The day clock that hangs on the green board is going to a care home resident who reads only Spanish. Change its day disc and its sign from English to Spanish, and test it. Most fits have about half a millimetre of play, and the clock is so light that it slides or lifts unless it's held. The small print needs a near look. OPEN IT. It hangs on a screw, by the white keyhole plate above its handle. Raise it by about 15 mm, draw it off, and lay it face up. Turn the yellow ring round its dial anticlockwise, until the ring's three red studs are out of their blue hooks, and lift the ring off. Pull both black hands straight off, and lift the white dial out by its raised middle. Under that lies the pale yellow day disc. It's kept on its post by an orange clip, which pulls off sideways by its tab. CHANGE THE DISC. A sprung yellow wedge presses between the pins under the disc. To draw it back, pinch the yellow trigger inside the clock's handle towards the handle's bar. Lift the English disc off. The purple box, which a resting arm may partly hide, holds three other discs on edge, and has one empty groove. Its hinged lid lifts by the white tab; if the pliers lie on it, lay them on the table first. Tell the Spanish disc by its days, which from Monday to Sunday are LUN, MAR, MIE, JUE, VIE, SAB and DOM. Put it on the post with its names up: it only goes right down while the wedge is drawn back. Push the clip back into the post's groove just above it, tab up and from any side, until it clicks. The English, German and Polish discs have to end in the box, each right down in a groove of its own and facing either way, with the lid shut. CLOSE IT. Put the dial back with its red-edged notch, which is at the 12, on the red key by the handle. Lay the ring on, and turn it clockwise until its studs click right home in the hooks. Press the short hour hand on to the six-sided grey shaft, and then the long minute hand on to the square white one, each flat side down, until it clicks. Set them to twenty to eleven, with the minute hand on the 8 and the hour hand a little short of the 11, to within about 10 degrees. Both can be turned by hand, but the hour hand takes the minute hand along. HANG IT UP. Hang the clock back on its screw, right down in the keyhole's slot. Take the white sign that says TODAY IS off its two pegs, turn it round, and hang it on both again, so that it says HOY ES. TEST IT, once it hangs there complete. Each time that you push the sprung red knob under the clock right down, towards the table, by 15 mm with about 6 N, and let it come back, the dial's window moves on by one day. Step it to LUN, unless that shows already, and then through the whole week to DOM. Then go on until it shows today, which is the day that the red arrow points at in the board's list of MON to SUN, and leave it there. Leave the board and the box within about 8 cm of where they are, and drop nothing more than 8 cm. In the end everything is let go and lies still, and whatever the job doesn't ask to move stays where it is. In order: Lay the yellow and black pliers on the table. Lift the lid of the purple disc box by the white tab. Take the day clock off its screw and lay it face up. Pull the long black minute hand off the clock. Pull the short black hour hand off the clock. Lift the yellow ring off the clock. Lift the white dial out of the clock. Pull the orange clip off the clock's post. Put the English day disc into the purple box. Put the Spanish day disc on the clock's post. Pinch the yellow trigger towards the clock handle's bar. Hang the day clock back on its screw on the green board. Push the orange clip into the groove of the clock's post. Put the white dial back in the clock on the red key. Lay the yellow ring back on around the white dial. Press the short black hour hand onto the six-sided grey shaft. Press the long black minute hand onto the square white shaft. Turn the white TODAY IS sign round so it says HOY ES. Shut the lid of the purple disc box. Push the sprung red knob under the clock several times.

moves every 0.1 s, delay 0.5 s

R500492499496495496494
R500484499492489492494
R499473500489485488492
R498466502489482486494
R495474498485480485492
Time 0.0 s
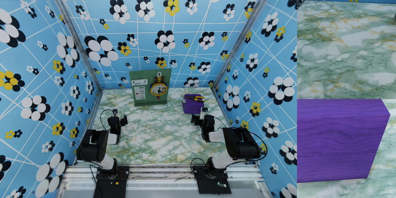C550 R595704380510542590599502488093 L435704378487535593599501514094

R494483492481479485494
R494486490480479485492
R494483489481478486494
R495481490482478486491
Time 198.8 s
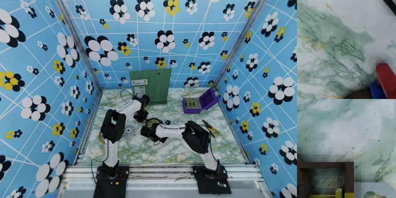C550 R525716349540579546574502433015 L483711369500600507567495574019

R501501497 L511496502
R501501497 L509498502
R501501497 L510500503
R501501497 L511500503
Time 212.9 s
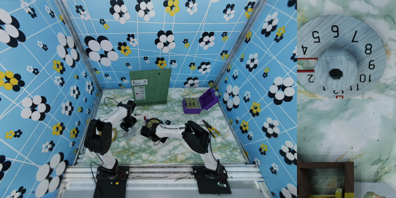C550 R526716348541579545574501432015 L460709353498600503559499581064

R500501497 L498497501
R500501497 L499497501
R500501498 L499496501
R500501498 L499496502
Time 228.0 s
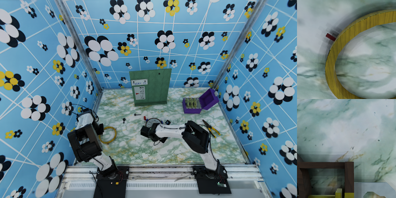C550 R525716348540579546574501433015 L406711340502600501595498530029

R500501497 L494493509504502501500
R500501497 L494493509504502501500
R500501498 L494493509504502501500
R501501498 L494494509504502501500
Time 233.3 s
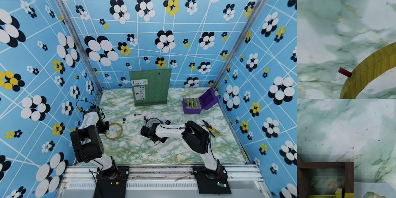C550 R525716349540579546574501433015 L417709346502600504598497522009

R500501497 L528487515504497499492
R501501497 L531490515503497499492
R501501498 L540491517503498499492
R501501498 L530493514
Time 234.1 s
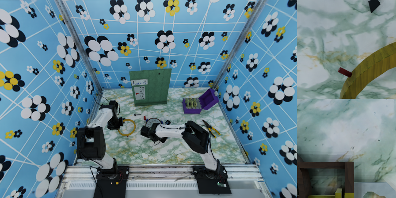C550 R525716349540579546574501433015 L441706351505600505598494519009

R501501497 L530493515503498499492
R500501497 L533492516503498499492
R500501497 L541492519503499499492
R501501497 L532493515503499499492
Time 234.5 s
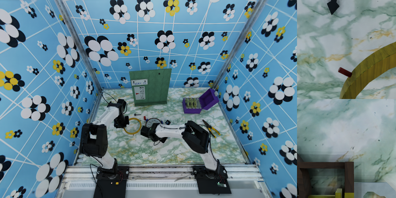C550 R525716349540579546574501433015 L450706354506600505598494519009

R501501498 L531493514503498499492
R501501498 L533493514503498499492
R501501497 L542492518503499499492
R501501497 L533493513
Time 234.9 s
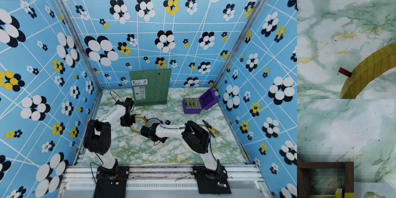C550 R525716349540579546574501433015 L461706356507600505598493518009

R501501497 L529495511502499499492
R501501497 L525497509502499499492
R501501497 L527497511502499498492
R500501497 L523496509
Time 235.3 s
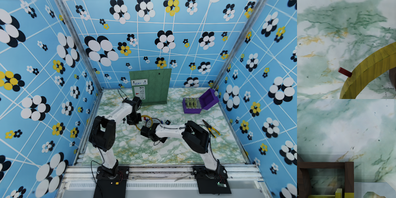C550 R525716349540579546574501433015 L474706360508600506598491517009

R501501497 L517500506503500498492
R501501497 L511502504503499497492
R501501497 L510505502503499497492
R500501497 L508505501503500498492
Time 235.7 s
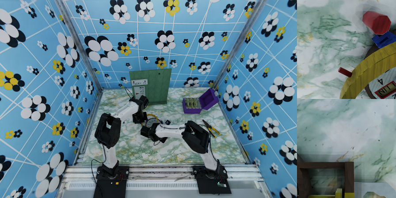C550 R525716349540579546574501433015 L483706362509599506598490516009

R501501497 L508504501503500498492
R501501497 L509502502504500497492
R501501497 L509503502503500497492
R501501497 L509503501503500497492
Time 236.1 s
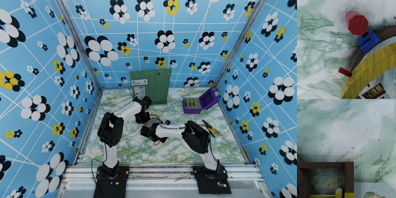C550 R525716349540579546574501433015 L487708362510599506598490517009

R501501497 L510502502504501496492
R501501497 L509500502504501497492
R500501497 L507497503503501497492
R501501497 L507493505504500497492
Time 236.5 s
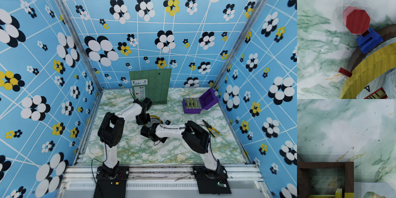C550 R525716349540579546574501433015 L488711361510599506598489517009

R501501497 L506493505504500498492
R501501497 L505493505503500498492
R501501497 L504493504503501498492
R501501497 L504493504503501498492
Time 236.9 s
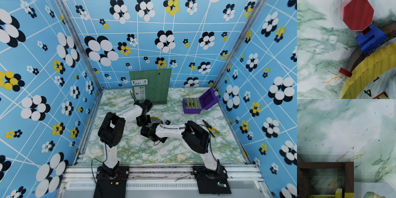C550 R525716349540579546574501433015 L489713360511599506598488517009

R500501497 L504493503503501499492
R501501497 L503493503
R501501497 L502494502
R501501497 L501495503
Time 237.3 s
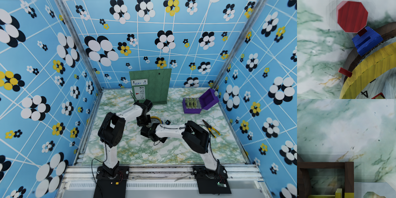C550 R525716349540579546574501433015 L489713361512599507598487517009

R501501497 L500497503
R501501497 L500498502
R500501497 L500498502
R501501497 L500498502
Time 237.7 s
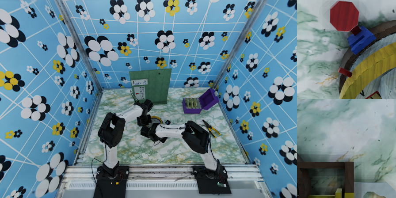C550 R525716349540579546574501433015 L490713361513599508598486516009

R501501497 L500498502
R501501497
R501501497
R501501497
R501501497
R501501497 L501503501
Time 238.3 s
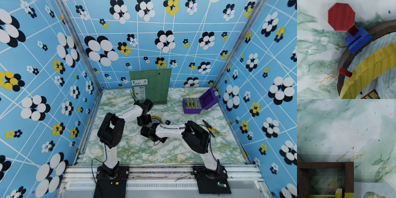C550 R525716349540579546574501433015 L491712361514599509598485516009

R501501497 L502504502
R501501497 L502507502
R501501497 L501510502
R501501497 L501513501
R501501497 L500516500
R501501497 L499516499
R501501497 L498516497497500501492
R501501497 L497516495496500502492
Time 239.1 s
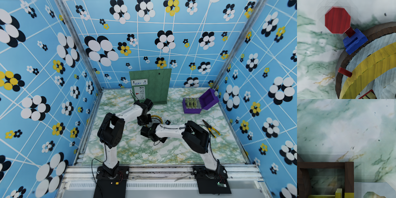C550 R525716349540579546574501433015 L491711362514599510597484516009

R501501497 L497516494496500502492
R501501497 L497516494496500502492
R501501497 L496516494496500502492
R501501497 L497516494496500502492
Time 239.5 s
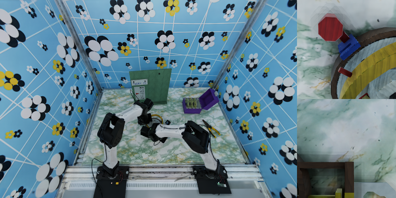C550 R525716349540579546574501433015 L492711363515598512597483516009

R501501497 L497512495497500502492
R501501497 L499506498
R500501497
R501501497
R501501497
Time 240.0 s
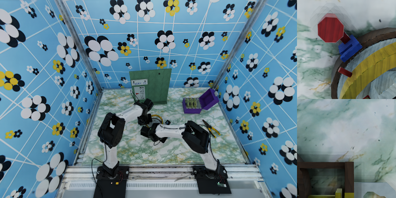C550 R525716349540579546574501433015 L492713363515598511597484516009

R501501497
R501501497 L498500499
R501501497 L495501498
R501501497 L492502496499500501492
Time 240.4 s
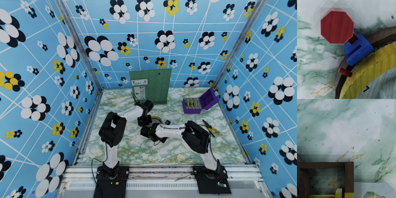C550 R525716349540579546574501433015 L491715362514599509598485516009

R501501497 L490501495498500502492
R501501497 L489500495498500503492
R501501497 L487501493498500504492
R501501497 L487501494498500504492
R501501497 L488501494498500504492
R501501497 L491500496499500503492
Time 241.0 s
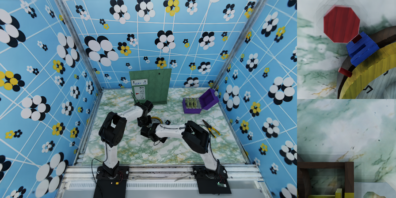C550 R525716348540579546574501433015 L491716361514599508598485516009

R501501497 L493499498500500502492
R501501497 L494499499
R501501498 L495498499500501501492
R501501497 L497497500501501500492
R501501498 L497498500
R501501498 L497498500
R501501498 L497498500
R501501497 L497498500
R500501498 L497498500
R500501498 L497497500
R500501498 L497498500
R500501498 L497498500
R500501498 L496497500
R500501498 L495496501
R500501498 L495496501
R500501498 L495497501
R500501498 L495497501
R500501498 L495497500
R500501498 L495497500
R500501498 L496497500
R500501498 L497497500
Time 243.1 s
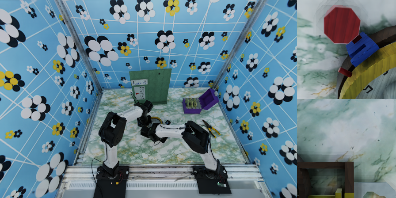C550 R525716348540579546574501433015 L491716361515599508597484516009

R500501498 L497497500
R501501498 L497497500
R500501497 L497497500
R501501497 L498497501
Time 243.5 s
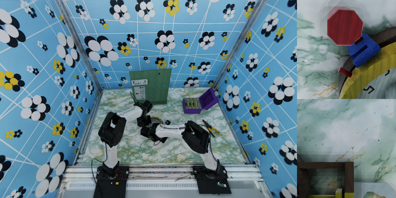C550 R525716348540579546574501433015 L490716361515599508598484515009

R501501497 L499498501
R501501497 L499498501
R501501497
R501501497
R501501497
R501501497
R501501497 L501501501
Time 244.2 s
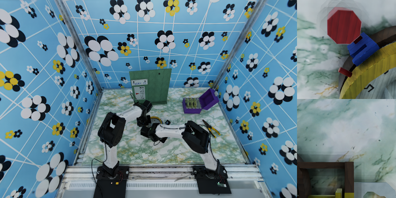C550 R525716349540579546574501433015 L490716361515599509598484515009

R501501497 L501502501
R501501497 L501502501500499500524
R501501497 L500502500499499500524
R501501497 L501502500499499500519
R501501497 L503502499
R501501497 L504502498
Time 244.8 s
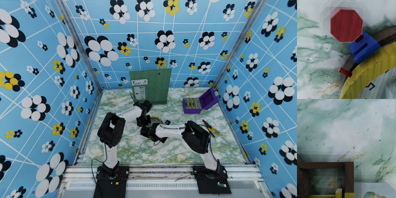C550 R525716349540579546574501433015 L489715361514599509598485515009

R501501497 L504502498
R501501497 L504502499498501501500
R501501497 L504502499498501503500
R501501497 L503502500497500505500
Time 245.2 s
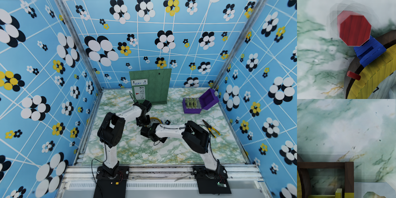C550 R525716349540579546574501433015 L488715362513599510598486516032

R501501497 L502502498497500507500
R501501497 L500502498497500508500
R501501497 L498502497497501509500
R501501497 L497502497498501507500
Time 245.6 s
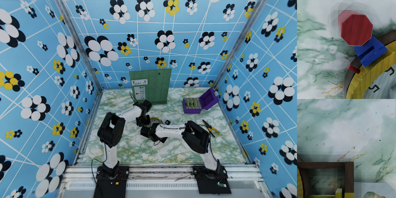C550 R525716349540579546574501433015 L488715362513599509598486516032

R501501497 L496502497498500505500
R501501497 L496502497499500504500
R501501497 L498502498499500503500
R501501497 L498502499
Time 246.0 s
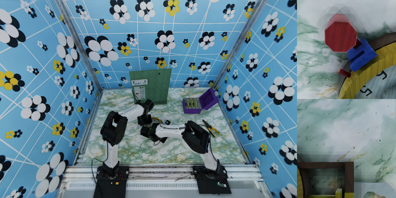C550 R525716349540579546574501433015 L490715363508599507598490517032

R501501497
R501501497
R501501497
R501501497
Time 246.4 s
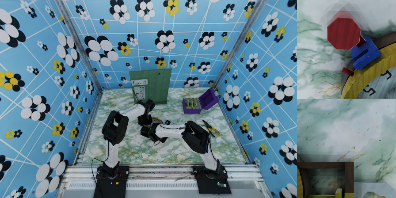C550 R525716349540579546574501433015 L490715362505600506598494517032

R501501497
R501501497
R501501497 L501500500500500500493
R501501497 L502500500500500500493
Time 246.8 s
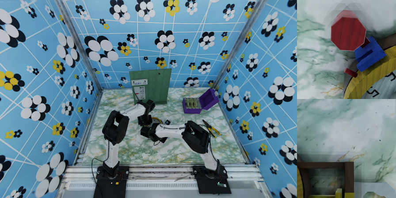C550 R525716349540579546574501433015 L489716362503600505599496517032

R501501497 L502500499500500500489
R501501497 L502500499500500500492
R501501497 L501500499500500500478
R501501497 L501500499500500500481
R501501497 L500500500500500500492
R501501497 L499500500500500500492
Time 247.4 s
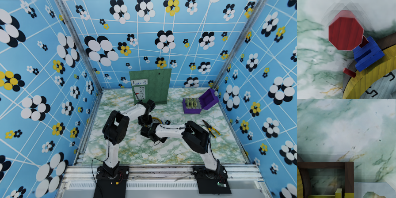C550 R525716349540579546574501433015 L489716362503600505599496516026

R501501497 L499500500500500500492
R501501497 L499501503500504500492
R501501497 L499501505500508500492
R501501497 L499501507500512500492
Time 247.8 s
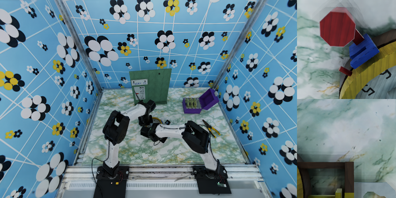C550 R525716349540579546574501433015 L490716362503600505599496516009

R501501497 L499501508501515500492
R501501497 L500501508500516499492
R501501497 L500501509500516499492
R501501497 L500501509500517499492
R501501497 L500501508500517499492
R501501497 L501501508500516499492
R501501497 L501501508500516499492
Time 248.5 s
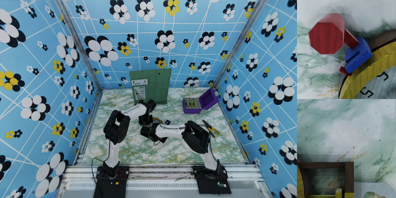C550 R525716349540579546574501433015 L490716363502600505600497507009

R501501497 L501501505500513499492
R501501497 L500501504500510499492
R501501497 L500501502500507499492
R501501497 L500501502499505499492
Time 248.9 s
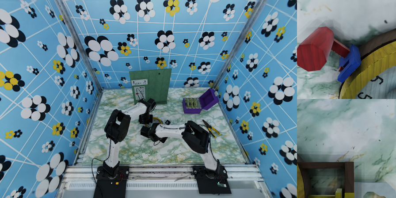C550 R525716349540579546574501433015 L490716365503600505600498493009

R501501497 L500501501499504499492
R500501497 L500501501500504499492
R500501497 L500501501500504499492
R500501498 L499501501500503499492
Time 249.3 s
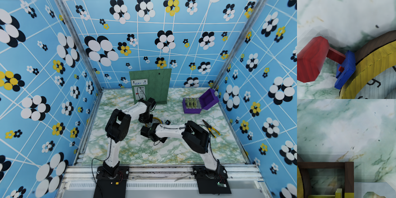C550 R525716349540579546574501433015 L491716367503600505599498485009

R500501498 L499501500500503499492
R500501498
R500501497
R500501497 L498501499
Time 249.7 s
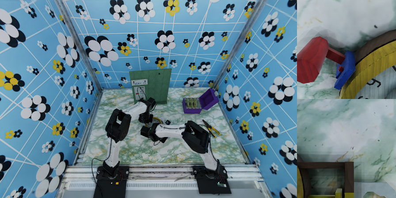C550 R525716348541579546574501433015 L491716367503600505599498484009

R500501497 L498501498
R500501497 L498501498
R500501497 L498501498
R500501498 L499500499
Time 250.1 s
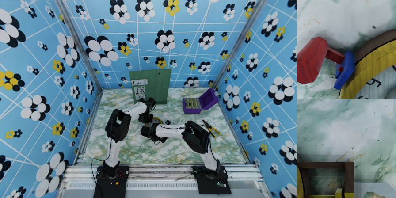C550 R525716349541579546574501432015 L491716367504600505598497483009

L499499500500499500492
R500501498 L499499500500499500520
R500501498 L500499500500499500520
R500501498 L500499500500498500516
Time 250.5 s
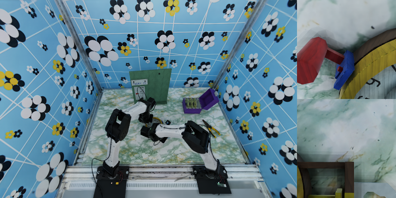C550 R525716349540579546573502432015 L491716367504600505598497482009

R500501498 L501499499500495500500
R500501498 L501499499500495500500
R500501498 L501499500501495500500
R500501498 L495486500500497500500
R500501498 L489472501500500500500
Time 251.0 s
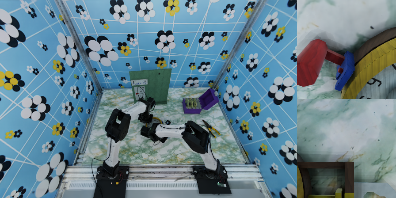C550 R525716349540579546573502432015 L491716367505600504597497478028

R500501498 L485463502500502500500
R500501498 L474463507501505500500
R500501498 L465468508502508499500
R500501498 L460477507502510499500
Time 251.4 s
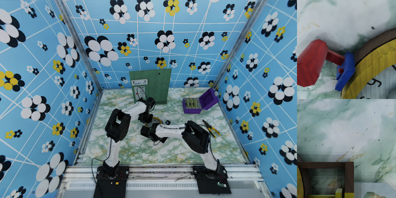C550 R525716349540579546574502432015 L490716367505600504598497479028

R500501498 L458486508501512500506
R500501498 L458493506501514500506
R500501498 L458498505500515500500
R500501498 L471497503501512500500
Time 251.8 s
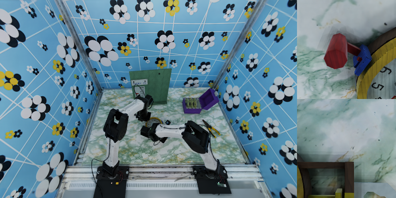C550 R525716349540579546574502432015 L487711368503600503598497480028

R500501498 L472495506503513499500
R500501498 L469495508504513499500
R500501498 L465497509503513499500
R500501498 L470495510504511499500
